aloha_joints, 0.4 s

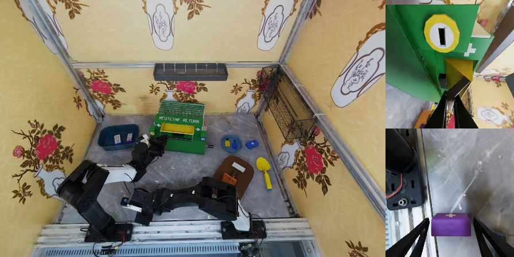R joints 79 115 74 -20 -2 -2, 84 166 34, 6 49 -87, 99 -14 -1, 79. L joints -31 98 38 54 -1 -92, 409 67 178, 87 -49 -10, 10 -2 99, 12. Camera -130 -64 895, 64 -2 -77, -2 -100 1
[-0.533, 1.711, 0.668, 0.951, -0.014, -1.598, 0.13, 1.382, 2.010, 1.297, -0.343, -0.041, -0.031, 0.85]

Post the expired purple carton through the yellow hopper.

[-0.537, 1.697, 0.653, 0.964, -0.027, -1.589, 0.10, 1.382, 2.010, 1.296, -0.343, -0.041, -0.031, 0.74]
